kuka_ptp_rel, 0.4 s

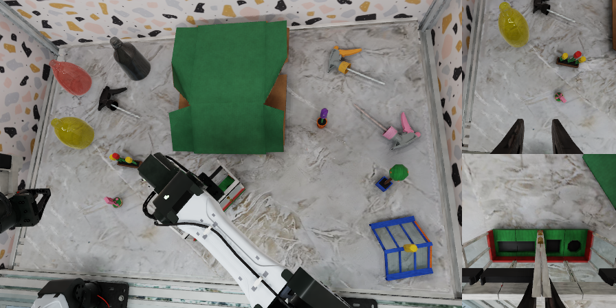R joints 51 105 89 -66 0 4, 237 -11 116, 9 12 -99, 73 -68 -1, 10. L joints 7 57 65 -67 1 3, 233 327 228, 53 3 -85, 5 -100 0, 28. Camera 146 -210 844, 27 18 -95, 4 -98 -17

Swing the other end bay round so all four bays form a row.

R: PTP_REL {A1 1.87, A2 0.71, A3 0.90, A4 -1.11, A5 2.81, A6 14.97}
R: GRIP(0.0)
L: GRIP(29.0)
